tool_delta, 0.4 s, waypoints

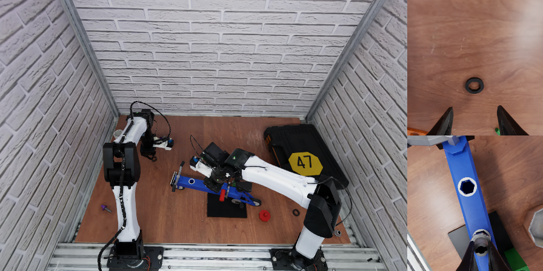R 37 748 360, -30 94 18, 49 0 87, 16. L -243 836 556, -1 100 -1, 8 -1 -100, 50. Camera 891, 1 78 63, 100 -2 0

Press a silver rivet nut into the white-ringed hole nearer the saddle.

R499501506501500500484 L500500500501500499499
